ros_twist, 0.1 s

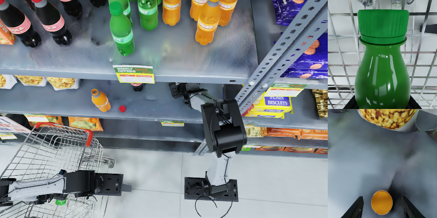R 456 -80 25, 61 32 -73, 47 -88 0, 54. L -33 523 -380, 9 0 -100, -16 -99 -2, 52. Camera -29 -44 910, 37 2 -93, 4 -100 0

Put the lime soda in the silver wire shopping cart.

right_twist: {linear: {x: 0.005, y: 0.003, z: -0.002}, angular: {x: 0.00, y: 0.00, z: 0.00}}
right_gripper: {position: 0.054}
left_twist: {linear: {x: 0.000, y: 0.001, z: -0.018}, angular: {x: 0.00, y: 0.00, z: 0.00}}
left_gripper: {position: 0.040}
